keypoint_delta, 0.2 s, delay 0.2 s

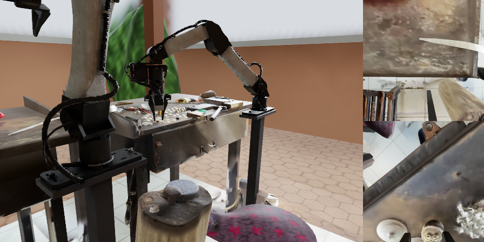R -90 213 939, 4 100 -7, -99 3 -16, 27. L -409 -75 627, -33 90 29, 68 1 74, 94. Camera 407, 0 23 97, 100 0 0

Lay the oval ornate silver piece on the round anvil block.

R500510499490501496499499499
